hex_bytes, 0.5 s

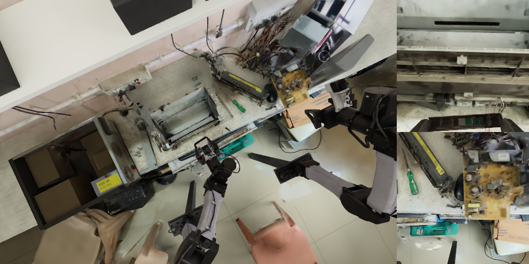R 435 633 122, -20 86 47, 91 -2 42, 92. L 18 850 -12, -45 40 80, 87 0 50, 64. Camera 959, 0 100 5, 100 0 0

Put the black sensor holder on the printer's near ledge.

8008008008008008000008068498507D38058195B6
